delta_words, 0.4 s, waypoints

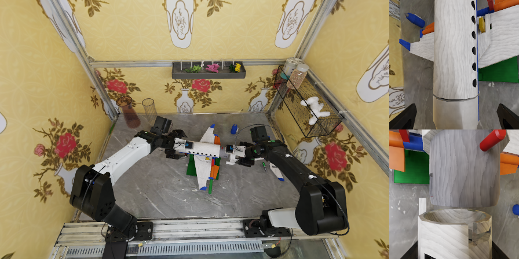R 221 716 419, -36 87 35, 16 -31 94, 68. L -60 666 448, 58 74 33, -15 50 -86, 92. Camera 849, 0 77 64, 100 0 0

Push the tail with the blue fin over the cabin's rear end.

R left 2 up 11 away 4 tipaway 2 cw 1 tipleft 1 close 14 L down 1 away 1 tipaway 0 open 1
